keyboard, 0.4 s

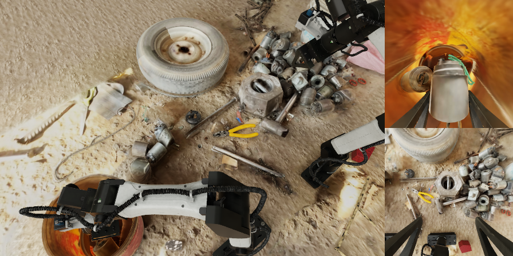R 361 564 620, -27 88 38, 80 -2 60, 94. L -252 747 158, -34 94 3, -24 -12 96, 62. Camera 895, 0 85 53, 100 0 0

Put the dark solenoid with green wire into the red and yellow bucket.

L> a2 z18
